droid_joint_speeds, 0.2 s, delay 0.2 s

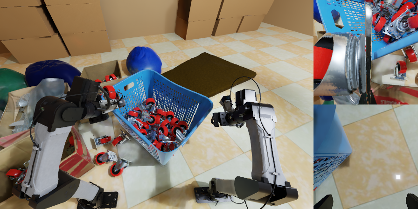R joints -13 78 98 -83 -7 -11, 279 -350 297, 46 2 -89, 1 -100 -2, 92. L joints -25 87 132 -93 -15 58, 286 227 415, 69 -3 -72, -71 -23 -67, 3. Camera -90 13 833, 68 -4 -73, -4 -100 1

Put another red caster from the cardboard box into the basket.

[0.00, 0.00, 0.00, 0.00, 0.00, 0.00, 0.00, -0.30, 0.27, 0.10, 0.09, -0.07, 0.09, 1.00]
